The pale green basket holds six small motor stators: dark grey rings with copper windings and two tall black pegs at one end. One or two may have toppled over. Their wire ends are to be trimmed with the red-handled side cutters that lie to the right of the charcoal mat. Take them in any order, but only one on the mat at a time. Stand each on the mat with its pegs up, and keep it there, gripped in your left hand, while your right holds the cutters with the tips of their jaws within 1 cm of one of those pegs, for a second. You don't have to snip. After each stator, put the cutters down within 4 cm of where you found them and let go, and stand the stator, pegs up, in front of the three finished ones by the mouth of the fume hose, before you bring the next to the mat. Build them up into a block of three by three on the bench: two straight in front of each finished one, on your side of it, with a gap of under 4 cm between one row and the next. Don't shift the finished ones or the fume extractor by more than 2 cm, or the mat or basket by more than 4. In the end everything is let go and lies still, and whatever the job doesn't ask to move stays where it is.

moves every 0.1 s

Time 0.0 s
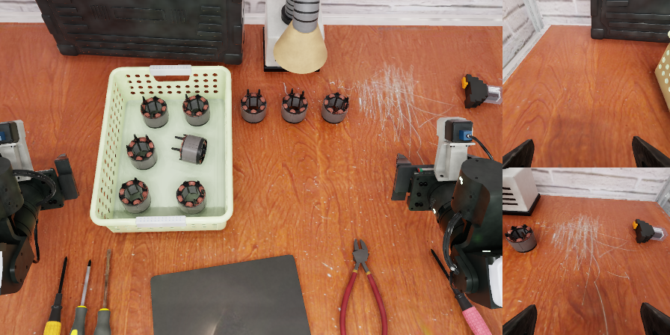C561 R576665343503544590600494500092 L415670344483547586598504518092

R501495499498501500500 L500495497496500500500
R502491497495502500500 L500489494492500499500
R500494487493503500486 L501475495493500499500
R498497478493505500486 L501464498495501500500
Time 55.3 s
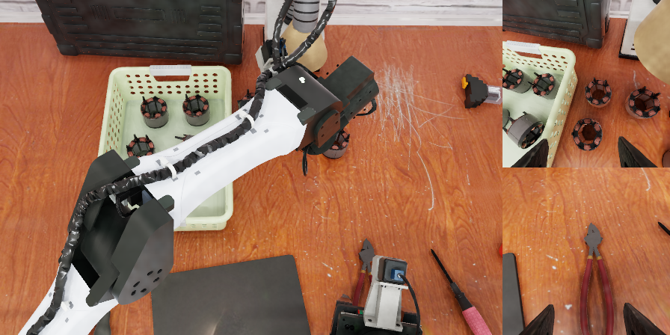C561 R546673287511571570599501483061 L507657359469569565595516528065

R505497502 L507470504503520492500
R503497502 L508475506503523491500
R503497502 L507478506503526491500
R503497502 L507476504503531491500
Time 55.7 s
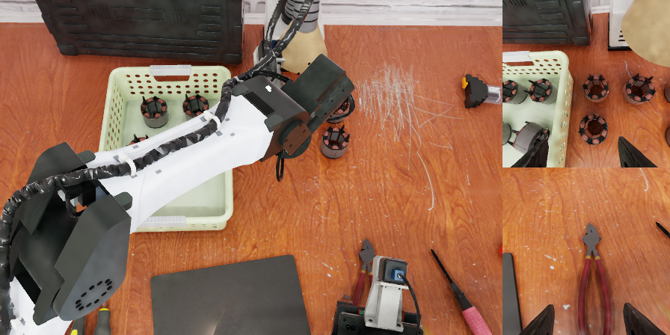C561 R546673287511571570599500483061 L504657358483572567598516507065

R503497502 L509473503503535490500
R502497502 L508471501503541490500
R501497502 L506471499503545490500
R500497502 L502474495503546491500
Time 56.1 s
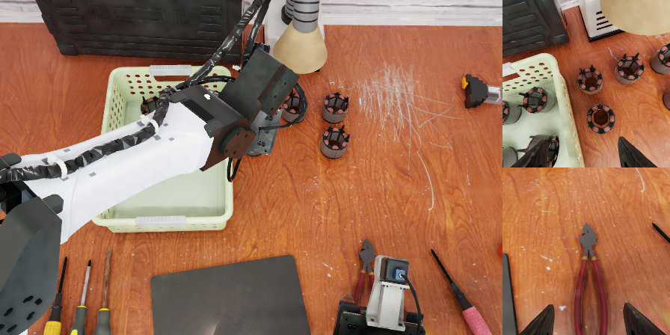C561 R547673287513571569598499483061 L499657356507577564596513474065

R499497501 L502476493502546491500
R498497501 L503477491502546491500
R498497501 L503478489502546491500
R498498501 L502475487502546490500
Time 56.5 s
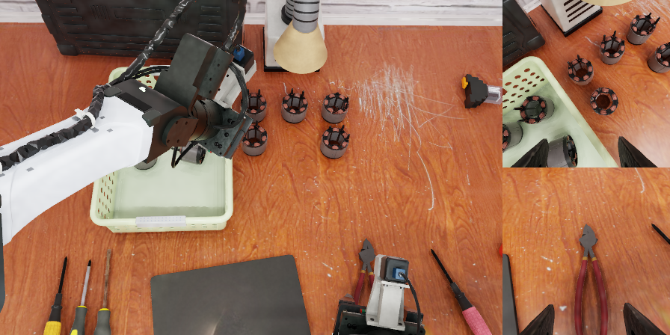C561 R547673287513571569598499483061 L493657355531580552580507440065

L502470487502546490500
L499472484501546490500
L497473481501547490500
L495474482501545490500
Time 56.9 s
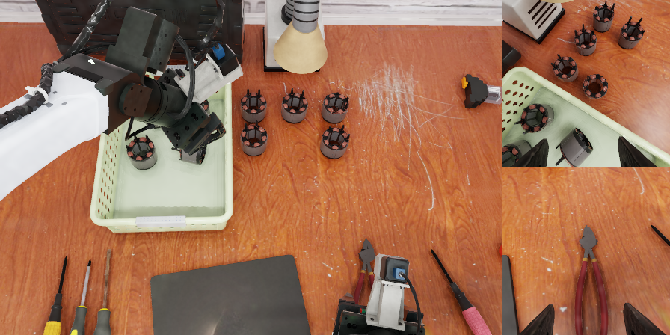C561 R547673288513570570598499483061 L487653354551579533552502415065

L494480482499544490500
L495488483498540492500
L495491482497536492500
L495490481497532493500
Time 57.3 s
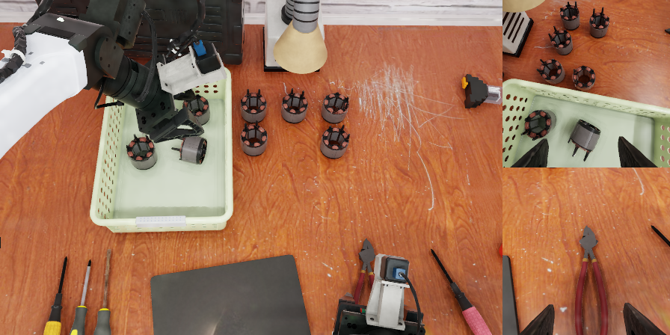C561 R547673288513570570598499483061 L482652354560579512521500402065

L496487482497530492500
L496486483497528492500
L496487482496526492500
L497489487498524492500
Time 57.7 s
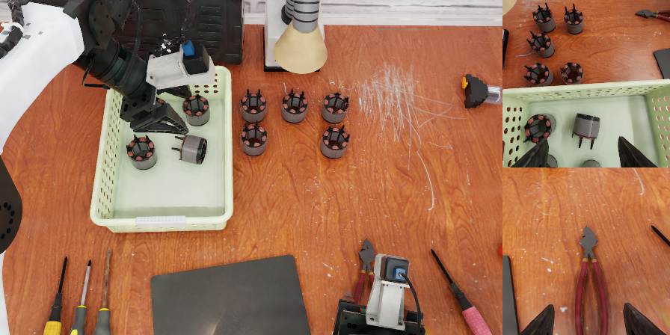C561 R547672288513570570598499483061 L479651354562578497496499400065

L497491491499523492500
L500506494499517493500
L501521495498512494500
L504517491497507494500
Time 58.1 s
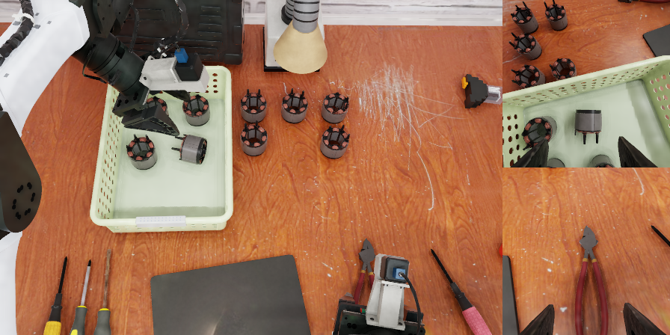C561 R547672288513570570598499483061 L477656355561578487480500402065

L505508493497504494500
L506498496499502493500
L506494498499501493500
L506493498499500493500
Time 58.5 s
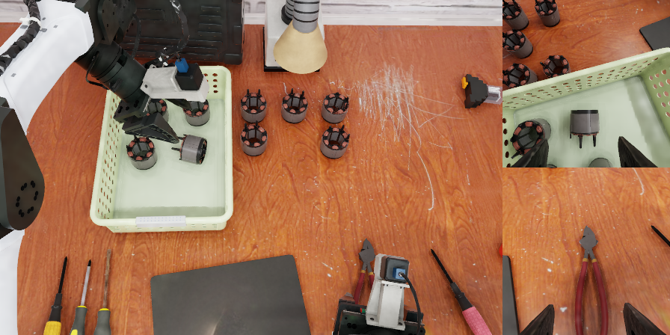C561 R547672288513570570598499483061 L477658354560578485477499403065

L506493497499500493500
L506494498499500494500
L505495498499500495500
L503495499499500497500
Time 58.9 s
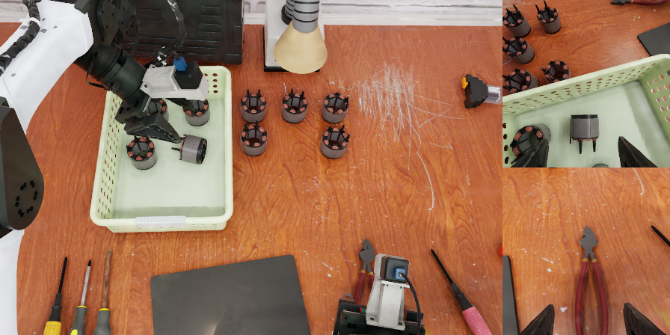C561 R547672288513570570598499483061 L478657354564575484477499403065

L502496499
L500498499
hold
hold
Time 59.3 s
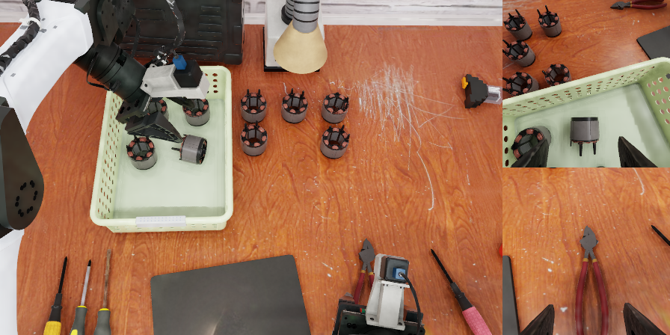C561 R547672288513570570598499483061 L478657354565574484477499403065

hold
L501503502503500506500
L504508506505500512500
L507510502505502513500
L511509499503503511500
L509507499502502508500
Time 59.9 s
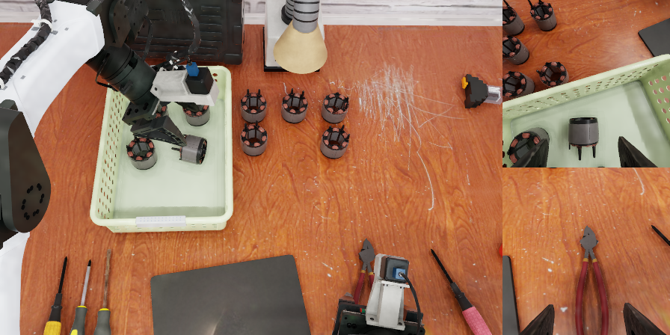C561 R547672288513570570598499483061 L481658353559579484474499403065

L503505502502500506500
L499506503501499505500
L498506504501499505500
L498505503501499504500
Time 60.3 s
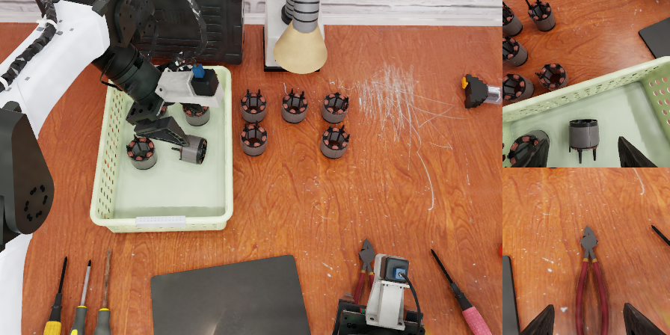C561 R547672288513570570598499483061 L481658353557580484474499403065

L498505504501499504500
L499505503501499503500
L500504503
L501502502
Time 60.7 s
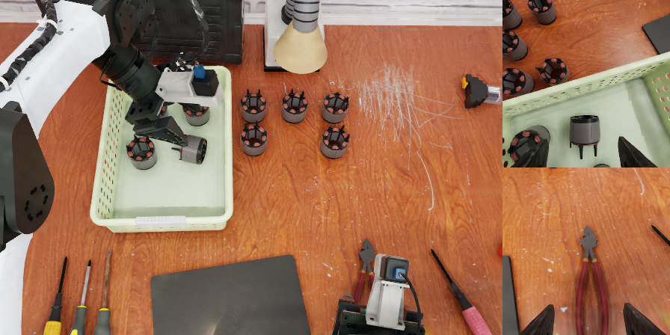C561 R547672288513570570598499483061 L480659354555582485475499403065

L502502500
L502501500
hold
hold
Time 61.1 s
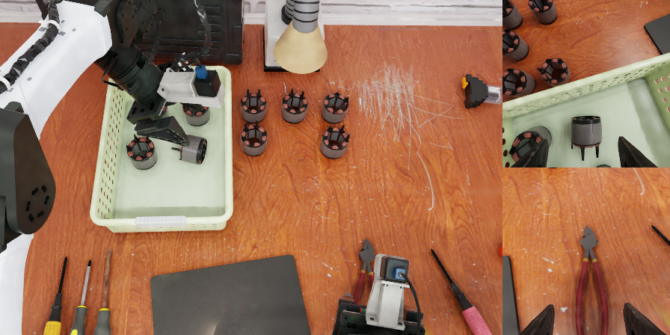C561 R547672288513570570598499483061 L481660354555582485475499403065

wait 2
L501519504502501499500
L503537508504501498500
L502548505503501499500
L501549502502500499500
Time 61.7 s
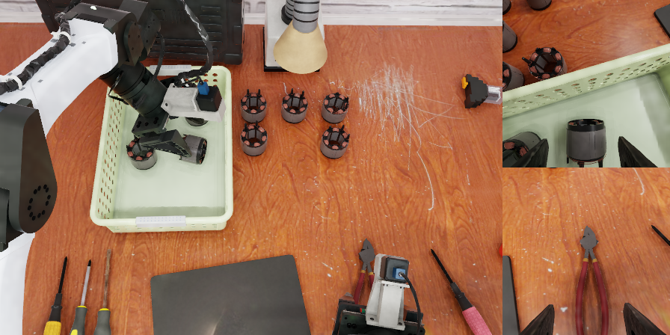C561 R547672288513570570598499483061 L481670354555582485475499403065

L500536500501500499500
L500525498500501500500
L501509501501501499496
L501500502
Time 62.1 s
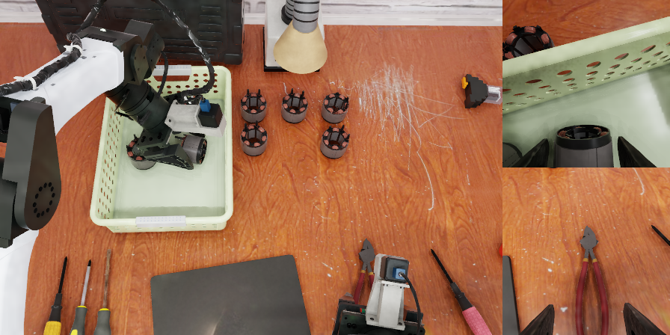C561 R547672288513570570598499483061 L481678353555582484475498403063

L500497501501501499488
L500497500501500500490
L500497500501500500495
L500497500
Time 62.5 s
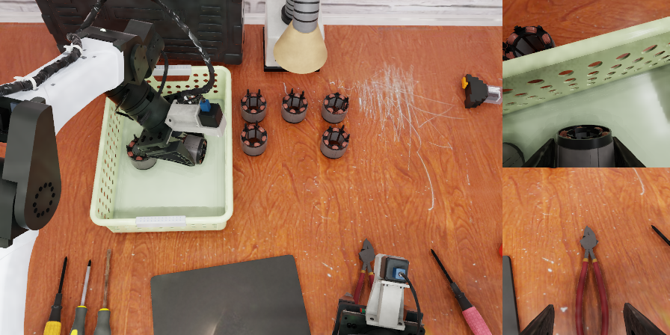C561 R547672288513570570598499483061 L481678353555582485475499403052

L500497500
L500497499
L500497499500501500494
L500497499500501500494
L500497499500501500488
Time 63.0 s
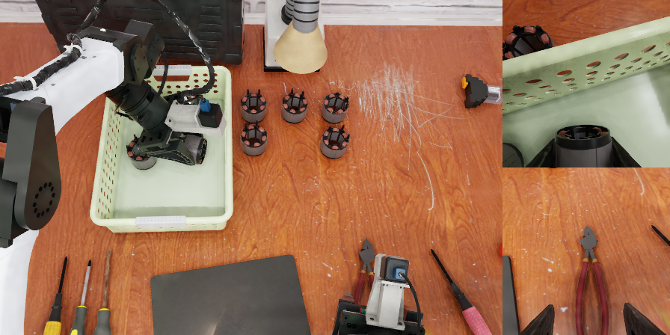C561 R547672288513570570598499483061 L481678353555582484475498403046

L500498501501500499488
L500498501501500499488
L500498501501500499494
L501498501501500499494
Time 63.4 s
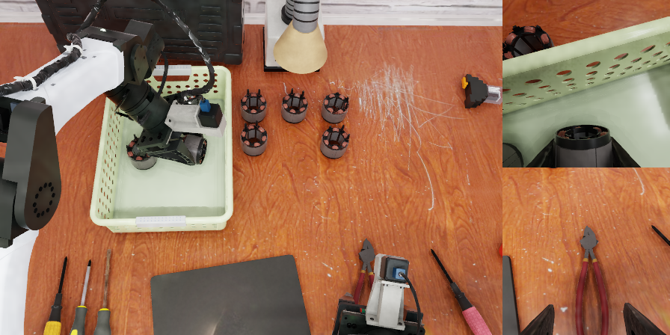C561 R547672288513570570598499483061 L481678353555582484475498403046

L501498501501500499494
L500498501501500499504
L500498501
L501498501
L501498501
L500498501
L500498501
L501498501
L501498501
L500498501
L500498501
L501498501
L501498500
L501476495498500499500
L500454491496500499500
L500433492496498500500
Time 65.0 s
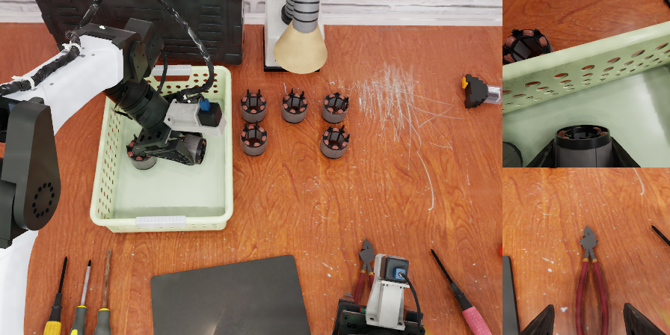C561 R547672288513570570598499483061 L480675353554582483475497403046

L499417496498497501500
L502421487499489506500
L504435474497482512500
L507462461495476517500
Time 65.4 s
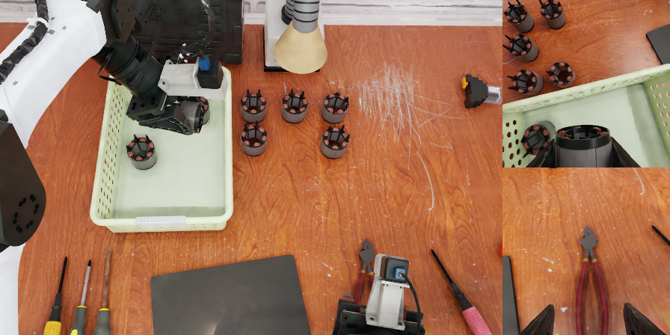C561 R547672288513570570598499483061 L482651351553585492483501401046

L512482459495472519500
L511498452494466522500
L509504450494462524500
L506502444495460526500
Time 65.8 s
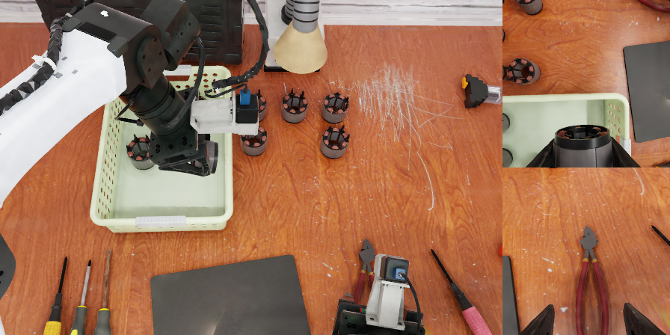C561 R547672288513570570598499483061 L488650330535593494507491401046

L505499440495459527500
L504496441497459527500
L503496442497459527500
L504496443497461527500
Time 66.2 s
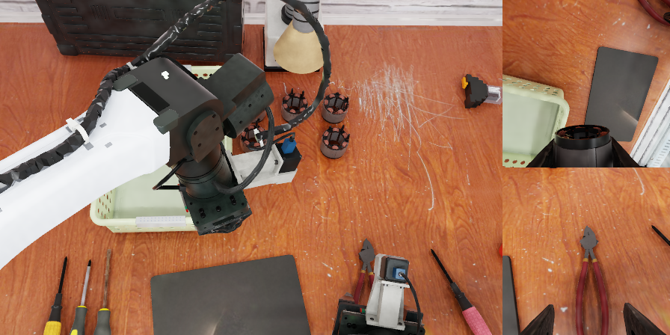C561 R547672288513570570598499483061 L495648308514599497537491408046

L506496444497462527500
L507505453497469526500
L509519462495475525500
L501543476492483525500
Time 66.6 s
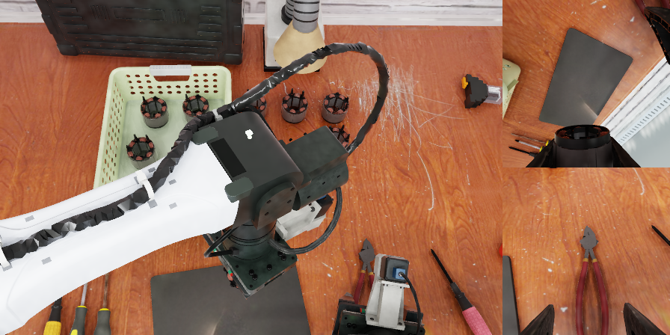C561 R547672288513570570598499483061 L502650290497600491558494419046

L494556486490490524500
L493554498491494520500
L494550503492497517500
L491541504495498514500
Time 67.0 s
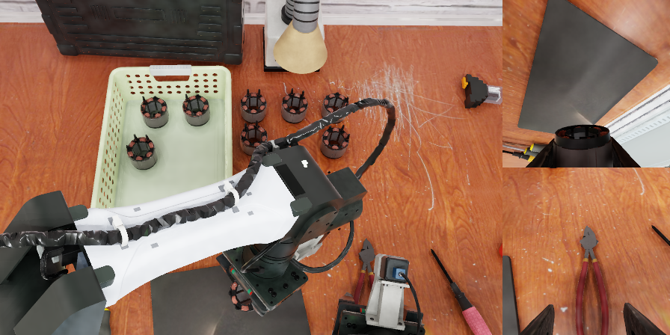C561 R547672288513570570598499483061 L502667288481596480562496422046

L488533503497498513500
L488523502500499510500
L488520501500499509500
L487520501500499509500
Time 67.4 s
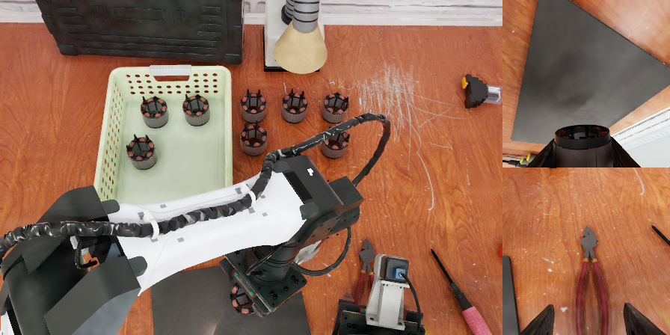C561 R547672288513570570598499483061 L502673288479595478563496422046

L487521501500499509500
L488518502500499509500
L489514502501499509500
L489510503501499509522
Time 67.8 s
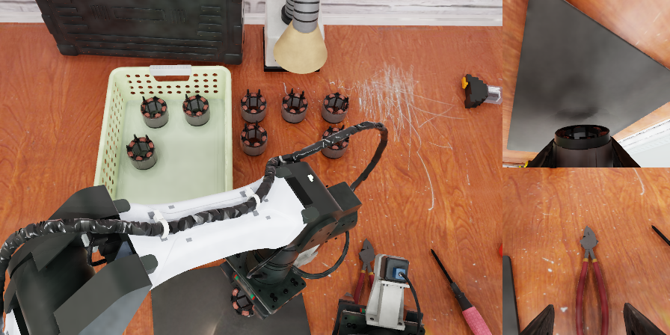C561 R547672288513570570598499483061 L503676288479595478563496422050

L488508502501499509522
L488507502501499509514
L488507502501499509500
L488507502501499509500
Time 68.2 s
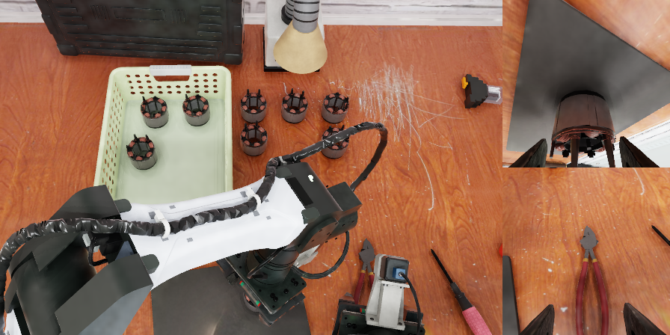C561 R547672288513570570598499483061 L502676288478595478563497423067

L488506501500500508500
L492505502501500506500
L497501504502500503500
L502490505506501496500
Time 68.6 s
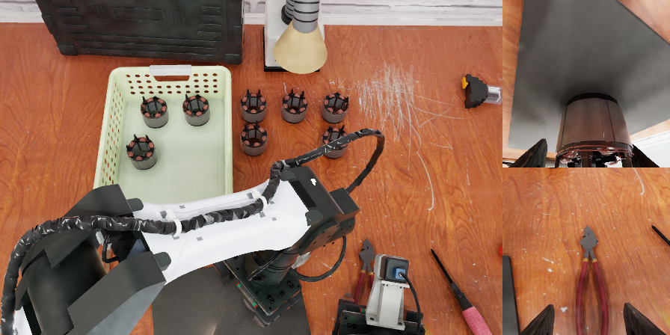C561 R547672288513570570598499483061 L500678289472594478564501423067

L505480506510501489500
L510473508514504482500
L515466511517507475500
L522468513518510470500
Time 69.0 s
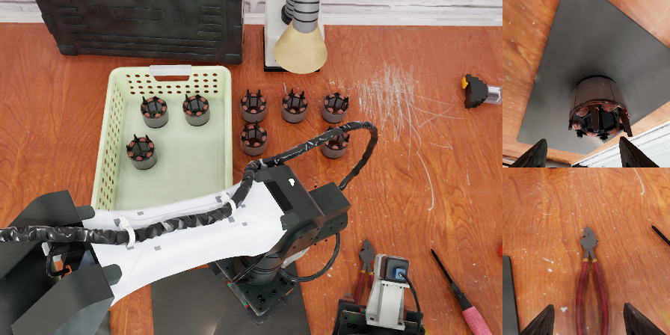C561 R547672288513570570598499483061 L499672290484598488562501422067

L525474512518514468500
L524480510517515468500
L525480509517516468500
L526477509517516468500
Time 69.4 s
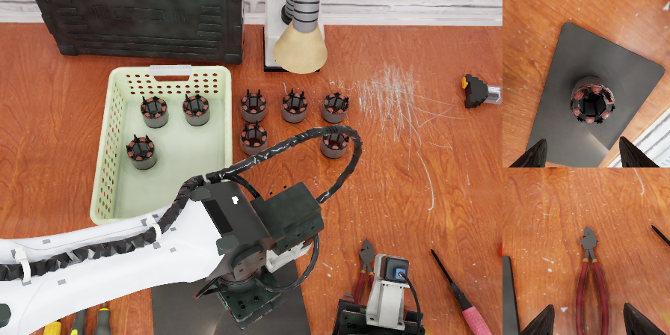C561 R547672288513570570598499483061 L500668290507600502553498415067

L528474510517517467500
L526473510517516467500
L524473508517516468500
L517476507514513474500
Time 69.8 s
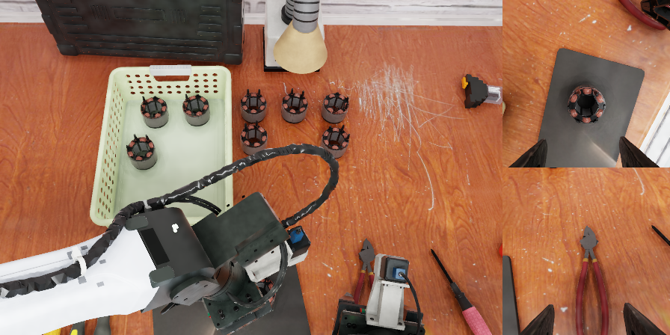C561 R547672288513570570598499483061 L501665290530595511541498409067

L513478506512510479500
L514481506509507484500
L514484505507505487500
L515486505505504489500
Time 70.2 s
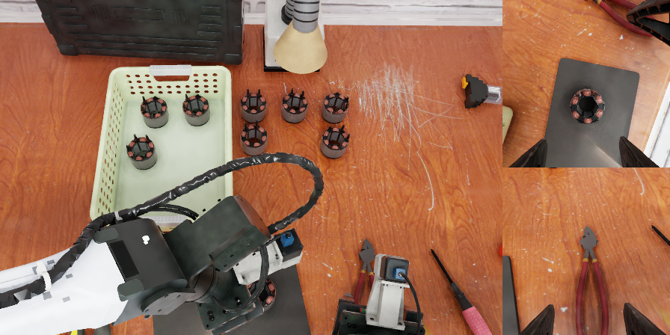C561 R547672288513570570598499483061 L501663291538591515537500407067

L513487505504504490500
L512487504504503491500
L511487504504503491500
L511488503504502492500
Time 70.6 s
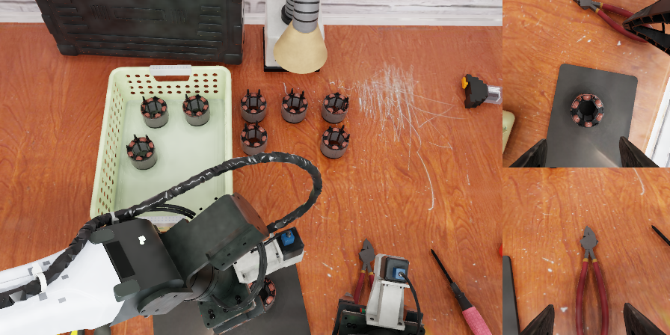C561 R547672288513570570598499483061 L503662291542589516535500406067

L509491502503502494500
L506495502502501497500
L503499501
L500500500
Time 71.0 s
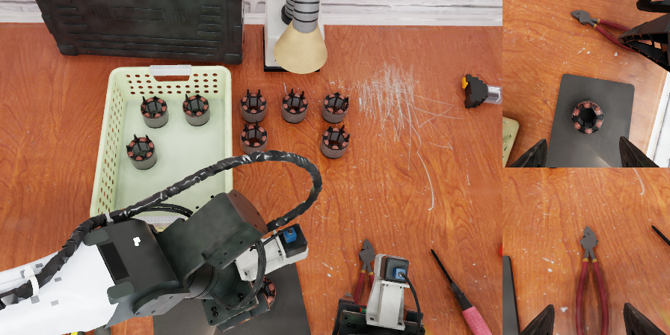C561 R547672288513570570598499483061 L504660292546587517534500406067

hold
hold
L505499504501491499500
L511497509502482498500
L512501505501482500500
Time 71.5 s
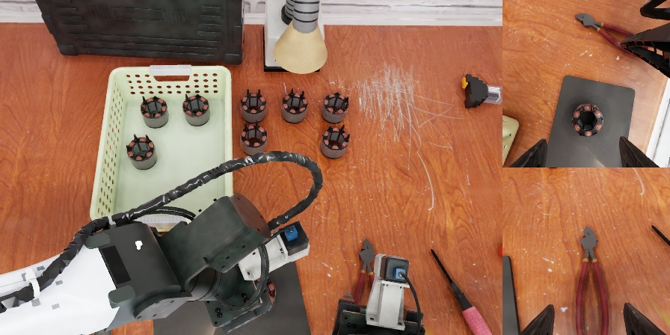C561 R547672288513570570598499483061 L506659292546587520540500408067

L511506500499485501500
L507506502499489502500
L505502505500492501500
L504498507501494500500
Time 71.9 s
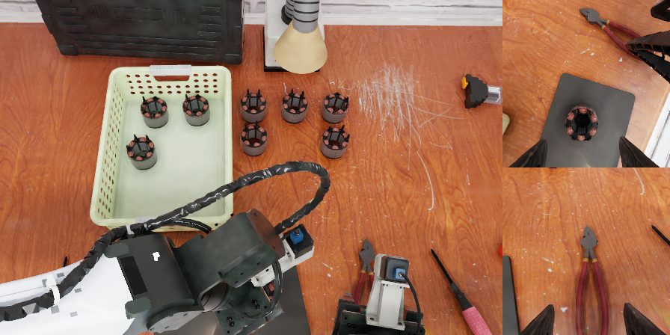C561 R547672288513570570598499483061 L507662291543588522547499412067

L505497506501496500500
L505497506502497500500
L505497505502497500500
L503498504
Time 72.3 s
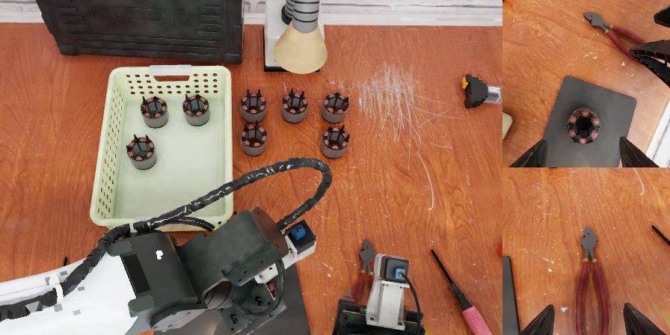C561 R547672288513570570598499483061 L508661292542587524549500413067

L502499502
hold
hold
hold
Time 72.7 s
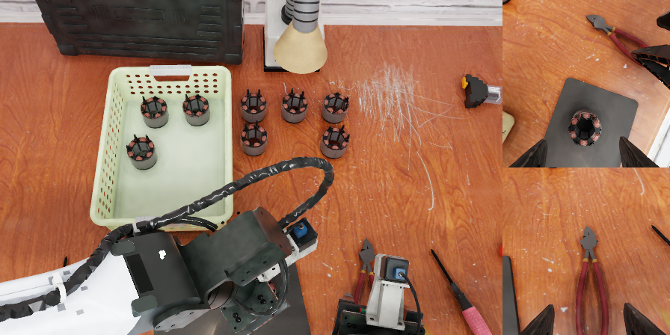C561 R547672288513570570598499483061 L508661292542587525550501414067

hold
R499513501501501503500 L504514501501501497500
R499526501501501506500 L508528504502501495500
R502532500501501503500 L504541502501500497500
R504531500500501501500 L498547499
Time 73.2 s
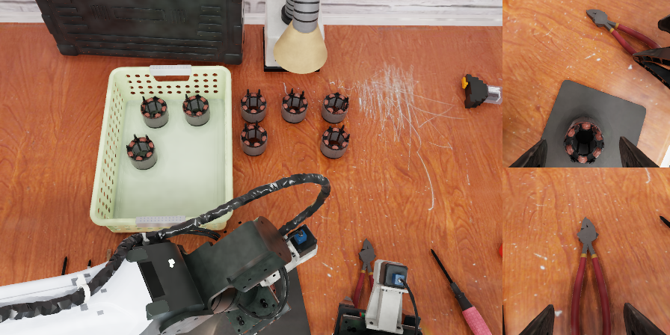C561 R548679287512570570598500483061 L509669293543587526550501414067

R503522500500501500500 L494538498499500501500
R505518500500501499500 L492529497499500502500
R504511500500501499494 L497513499499500500494
R501505500500501499494 L499504500500500499494
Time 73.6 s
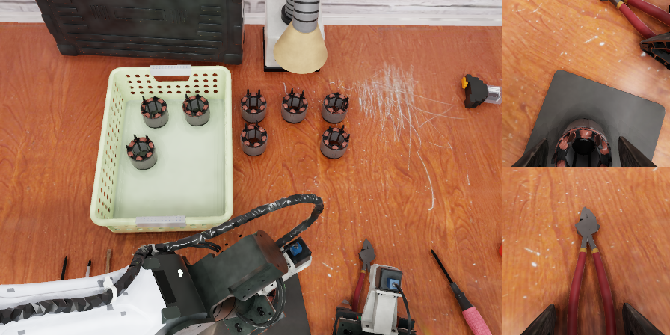C561 R547683288512570570598500482058 L508677292542587525550501414063

R501503500500501500489 L499502499500501500488
R502503500500500499492 L497503499499501500490
R502503500500500499495 L497503499499500500494
R502503500 L497503499
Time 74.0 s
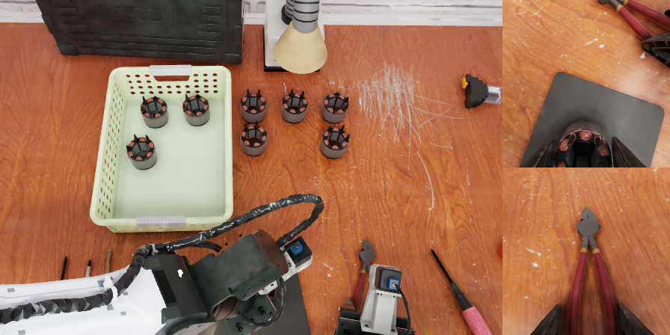C561 R547683288512570571598501482048 L509677292542587525550501414052

R502503500 L497503499
R503503500 L497503498
R503503499499501499494 L497503498499501501494
R503503499499501499494 L497503498499501501494
R502502499499500499488 L496503498499501501488
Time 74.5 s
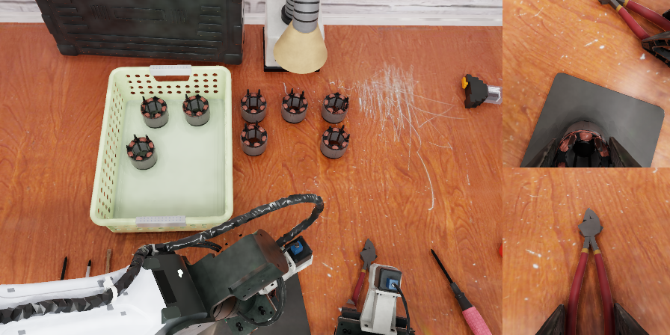C561 R547683288512569571598501482042 L509676292542587525550501414047

R502502498498500499488 L497503498499501501488
R502503498498500499488 L497503497499501501494
R502502498498500499494 L497503497499501501494
R502502498498500499494 L497503497499501501494
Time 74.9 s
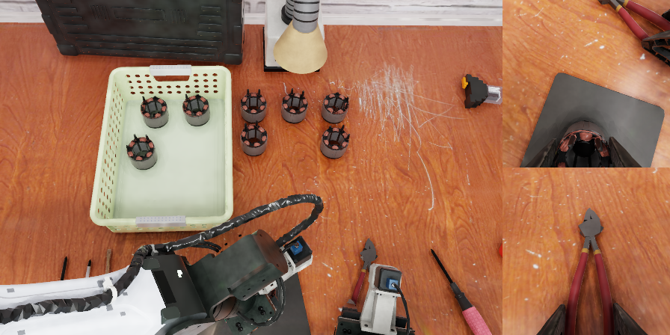C561 R547683288513569571598501482041 L509676292543587526550501414047

R502502498498500499494 L497503497499501501504
R502502498498500499504 L497503497
R502502498 L497503498
R502502498 L497503498
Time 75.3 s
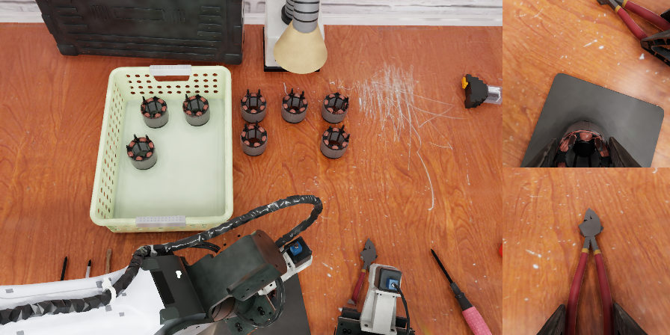C561 R547683288513569571598501482042 L509676292543587526550501413047

R502502498 L497503498
R502502499 L497503498
R502502499 L497503498
R502502499 L497503498
R502502499 L498503498
R502502499 L498503498
R502502499 L498503498
R502502499 L498503498
R502502499 L498502498
R505484500500499496500 L498502498
R507467501501498493500 L498502499
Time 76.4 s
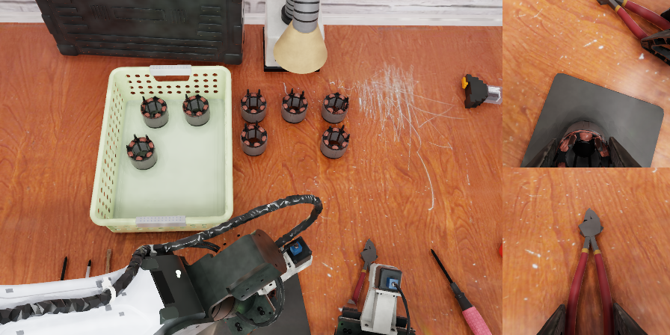C561 R548682287513570570598499482042 L509676292543587525550501413047

R505460502502492494500 L498502499
R497456506505486497500 L498502499
R492467507506479500500 L499502499
R489478507507474502500 L499502499
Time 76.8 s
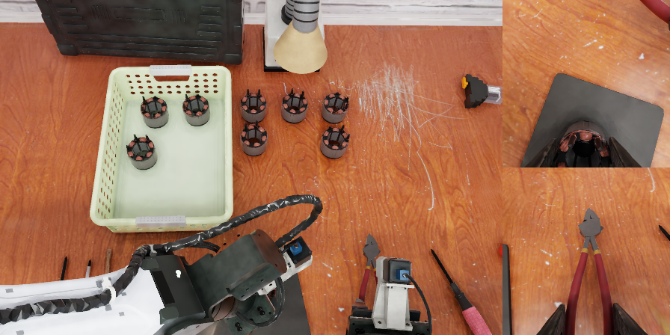C561 R548674287504572569600499495042 L509676292543587525550501413047

R491487506506472501500 L499502499
R491489505506471501500 L498502499
R486486504504470502500 L499502499
R483485502502469502500 L499502499
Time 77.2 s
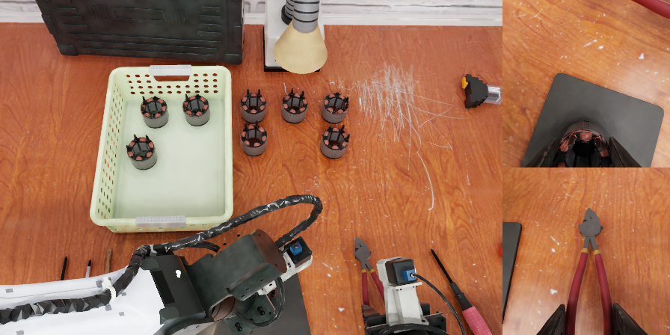C561 R550674286485574566598501521042 L509676292543587525550501413047

R480478503501469502500 L499501499
R477472504501468502500 L498501499
R480471505503470503500 L498501499
R480468507506471506500 L499501499
